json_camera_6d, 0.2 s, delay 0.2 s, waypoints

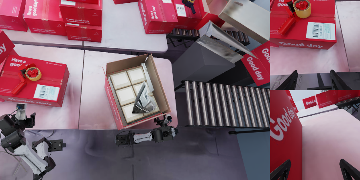R 221 214 1427, -25 -87 44, 87 1 50, 93. L -636 145 964, -18 -41 89, 97 8 23, 61. Camera 1415, 24 -31 -92
{"right": {"position": [0.221, 0.214, 1.427], "rotation": [0.437, -0.501, -0.747, 0.865, 0.008, 0.502], "gripper": 0.093}, "left": {"position": [-0.636, 0.145, 0.964], "rotation": [0.164, -0.908, -0.385, 0.970, 0.077, 0.231], "gripper": 0.061}}

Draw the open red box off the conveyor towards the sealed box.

{"right": {"position": [0.185, 0.210, 1.415], "rotation": [0.497, -0.505, -0.706, 0.823, 0.018, 0.567], "gripper": 0.094}, "left": {"position": [-0.637, 0.145, 0.965], "rotation": [0.165, -0.909, -0.383, 0.970, 0.079, 0.232], "gripper": 0.062}}
